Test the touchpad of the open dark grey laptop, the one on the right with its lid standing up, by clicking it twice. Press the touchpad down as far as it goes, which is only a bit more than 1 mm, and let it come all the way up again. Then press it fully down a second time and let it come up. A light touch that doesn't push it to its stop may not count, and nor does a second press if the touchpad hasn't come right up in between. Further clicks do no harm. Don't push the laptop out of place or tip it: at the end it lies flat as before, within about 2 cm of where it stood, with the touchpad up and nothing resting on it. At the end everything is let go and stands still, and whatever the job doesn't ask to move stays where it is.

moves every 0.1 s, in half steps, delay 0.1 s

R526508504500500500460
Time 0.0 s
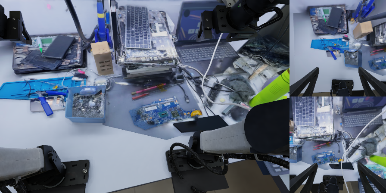C556 R555563346493589545599502514094 L419563330494588546599499515094

R550518506500498500460
R571528512498496500460
R573534521500490500460
R562530527502486500460
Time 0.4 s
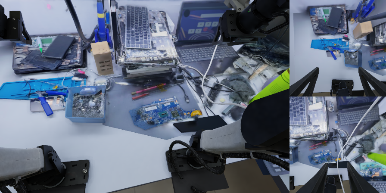C556 R564566345495590543600502509036 L419563330494588546599499515094

R558534532504484499474
R557534536506482499492
R562538541506484499500
R545528535506486499500
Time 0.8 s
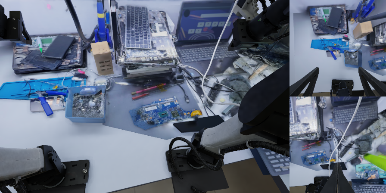C556 R577574349494591541599502511000 L419563330494588546599499515094

R542532539506486499500
R543536543508486500500
R555546548506488501500
R542538541506490501500
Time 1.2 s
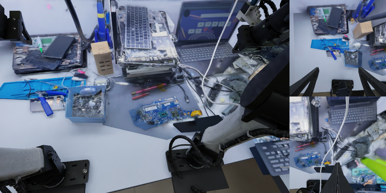C556 R585580354493591541599502514000 L419563330494588546599499515094

R537540546506490501500
R534540549506490499500
R542552557506490499500
R535544545504492501500
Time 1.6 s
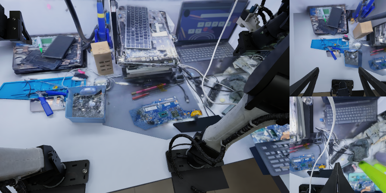C556 R590586359492591540599502516000 L419563330494588546599499515094

R532544549506492501500
R528546554506492499500
R532554563506492499500
R527544551506494501500
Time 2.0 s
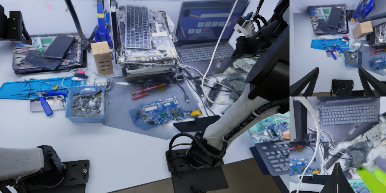C556 R596595365491592539598502518000 L419563330494588546599499515094

R522542554506494499500
R522538563509494498500
R524548571509492498500
R521536560507494497500
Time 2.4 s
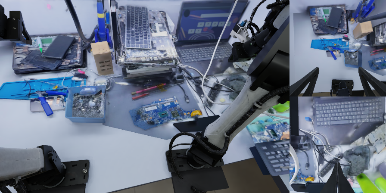C556 R600605371490592538598503518000 L419563330494588546599499515094

R516534565509492498500
R512532573509492496500
R513542583509492496500
R509538568507494497500
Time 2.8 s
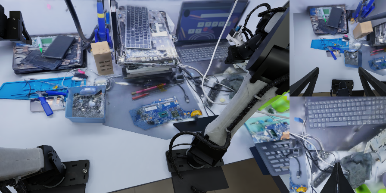C556 R603613378490592538598503519000 L419563330494588546599499515094

R507536559507496497500
R508526555507496497500
R509522558507498497500
R506522553507498497500
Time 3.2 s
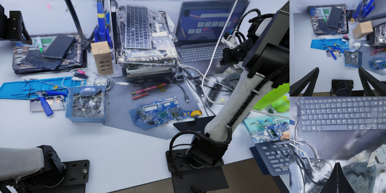C556 R603621385489592538598503522000 L419563330494588546599499515094

R501516539
R500512535
R502510533
R504510534
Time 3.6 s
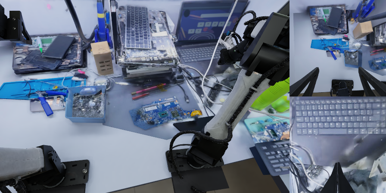C556 R604624389489592539597502523000 L419563330494588546599499515094

R503512531
R501512531
R501512531
R501510529
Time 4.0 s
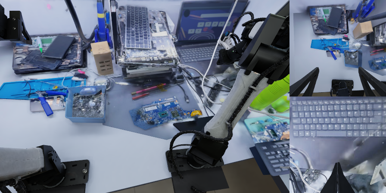C556 R604626391489592539597502523000 L419563330494588546599499515094

R502506525
R501502521
R502498519
R502498519
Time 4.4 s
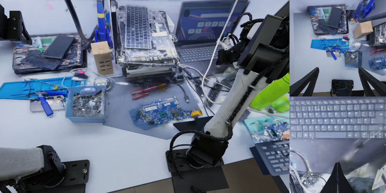C556 R604628392489591539597502523000 L419563330494588546599499515094

R502498517
R502498517
R501500515
R500502508
hold
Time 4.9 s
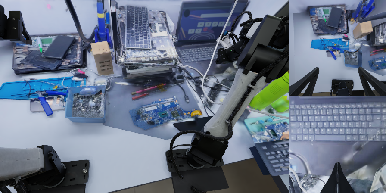C556 R604627395489591540597501523000 L419563330494588546599499515094

hold
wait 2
R505514497
R507526496
R508530492
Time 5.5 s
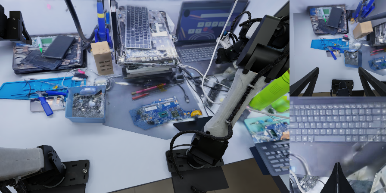C556 R604627395490591540597501523000 L419563330494588546599499515094

R505538489
R502542484
R498542483
R498540483495498503500
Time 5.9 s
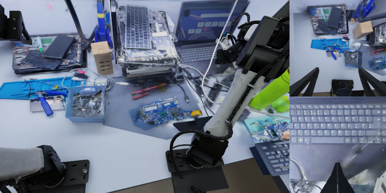C556 R605631396491590542597500523000 L419563330494588546599499515094

R497538485
R497536485
R498536483
R496530483495500503500
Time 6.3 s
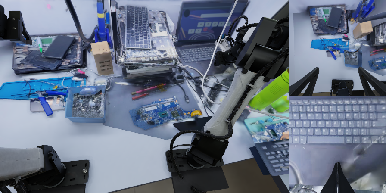C556 R605633396491590542597500523000 L419563330494588546599499515094

R496526483
R494526480493498503500
R497526479493498503500
R497526479493500504500
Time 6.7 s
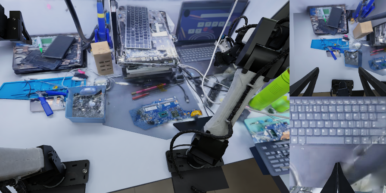C556 R605633397491590542597499523000 L419563330494588546599499515094

R497526479493500504500
R492524480493498504500
R492522480493498504500
R492518480493498504500
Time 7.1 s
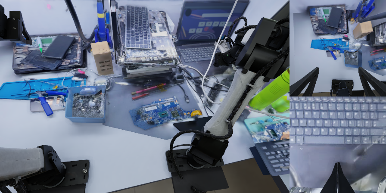C556 R605634397491590543597499522000 L419563330494588546599499515094

R492518482493498504500
R492516482491500502500
R492518482491500502500
R494518480491500502500
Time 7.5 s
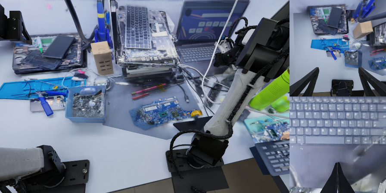C556 R605634397490589544597499523000 L419563330494588546599499515094

R492518480491500502500
R492518482491500502500
R494518482491500502500
R492518482489500502500
R492518482489500502500
R494484480489500502500
R494452482491500502500
R493424484491500502500
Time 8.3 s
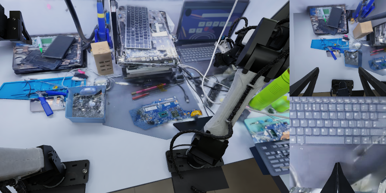C556 R605634396490590543597500523000 L419563330494588546599499515094

R495398486494500501500
R501398496
R503404503505498495500
R503434503505498495500
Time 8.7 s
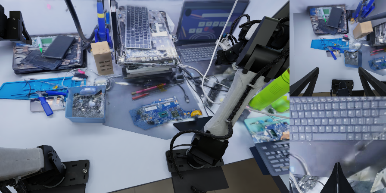C556 R604630394487592537597504522000 L419563330494588546599499515094

R503456505508498494500
R506476510510500492500
R506492508510500494500
R509496512510500492500
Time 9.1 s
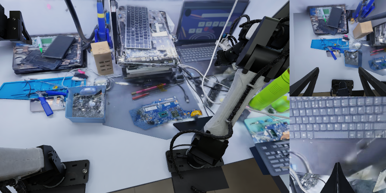C556 R603631392486593535597506522000 L419563330494588546599499515094

R513482522514500491500
R516480526515500489500
R513486524514498491500
R512492519512500493500
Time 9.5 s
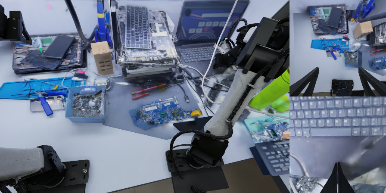C556 R603634392486593535597506522000 L419563330494588546599499515094

R512494519510500492500
R510500517510500492500
R509506514508500494500
R509512512506500493500
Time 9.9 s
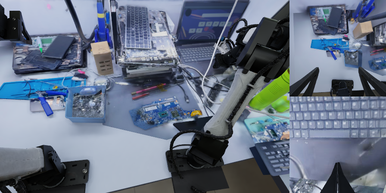C556 R603634393487592538597504523000 L419563330494588546599499515094

R508512510505500495500
R506512508
R505512505
R505512505
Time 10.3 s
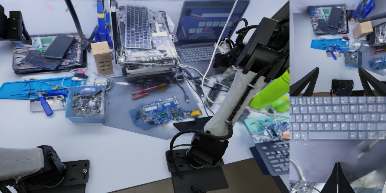C556 R604634394488591540597503523000 L419563330494588546599499515094

R505512503
R505512503
R505512503
R505512503
R505512503
R505512503
R505512503
R505512503
R505512503
R505512503
R505476503
R505438503
R511402496499500496540
R520366492501500494540
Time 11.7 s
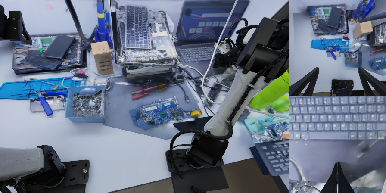C556 R603633393487591539597504523007 L419563330494588546599499515094

R534352479505500495540
R546350460505500495540
R533376463505498495540
R514396475507496496528
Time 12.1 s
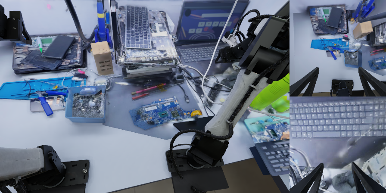C556 R610623391488592537598504521074 L419563330494588546599499515094

R494412492510494494512
R487416503512494494500
R489414510514494493500
R491414512516494492500
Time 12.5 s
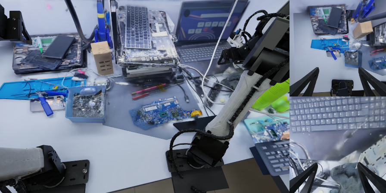C556 R612621387487593534598506520094 L419563330494588546599499515094

R494418515516496492500
R495436513514496493500
R496466509509498498500
R498498501
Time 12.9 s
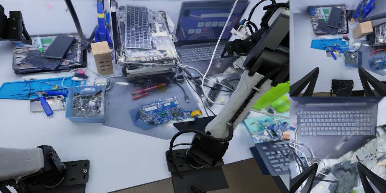C556 R611610389491591540598500522094 L419563330494588546599499515094

R499516498
R499518498
R500516500
R500516498
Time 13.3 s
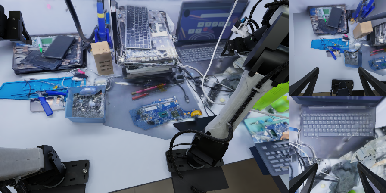C556 R611608388490591541597500523094 L419563330494588546599499515094

R502516499
R502516499
R502516499
R502516499
R502516499
R500516498
R500514500
R501512502
R501506502
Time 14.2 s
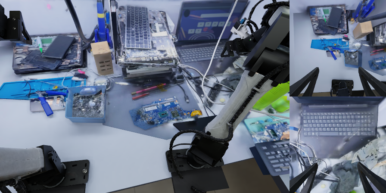C556 R610610388489591540597502523094 L419563330494588546599499515094

hold
R501496502
R501496502
R503496503
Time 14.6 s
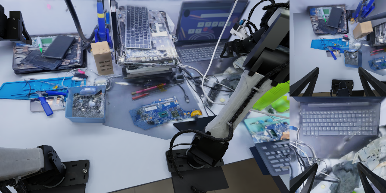C556 R610611388489591539597502523094 L419563330494588546599499515094

R501496502
R501496502
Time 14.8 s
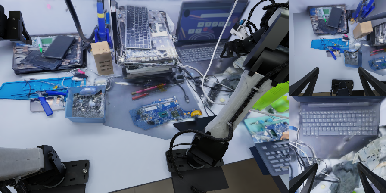C556 R610611388489591539597502523094 L419563330494588546599499515094

done
